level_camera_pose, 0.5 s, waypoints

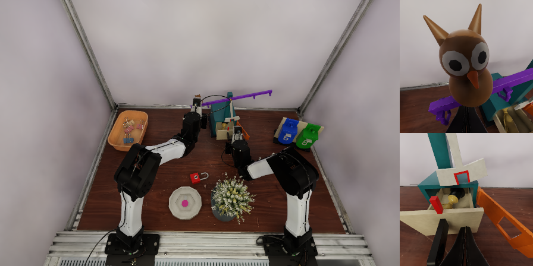R 183 817 617, -3 29 96, 100 -1 3, 0. L 7 679 672, 15 13 98, 99 2 -16, 0. Camera 894, 2 79 62, 100 -2 0
R546704404497529596600499503000 L502670418515513598599502484000

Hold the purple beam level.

R546701411500523597600500500000 L503660417517509598598500483000
